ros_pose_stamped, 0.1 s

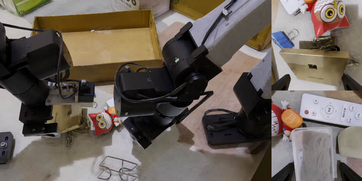R 21 -87 25, 29 20 -94, 61 -79 3, 83. L 58 112 39, 15 -23 -96, -99 5 -16, 92. Camera -328 -29 566, 64 -6 -77, -9 -100 -1
right_pose: {position: {x: 0.0209, y: -0.0872, z: 0.0248}, orientation: {x: -0.930, y: -0.321, z: -0.174, w: 0.046}}
right_gripper: {position: 0.0830}
left_pose: {position: {x: 0.0582, y: 0.1116, z: 0.0393}, orientation: {x: 0.676, y: -0.724, z: 0.135, w: 0.025}}
left_gripper: {position: 0.0920}

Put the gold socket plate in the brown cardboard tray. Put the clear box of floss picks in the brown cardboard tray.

right_pose: {position: {x: 0.0212, y: -0.0815, z: 0.0207}, orientation: {x: -0.930, y: -0.315, z: -0.179, w: 0.057}}
right_gripper: {position: 0.0828}
left_pose: {position: {x: 0.0628, y: 0.1084, z: 0.0382}, orientation: {x: 0.676, y: -0.723, z: 0.137, w: 0.031}}
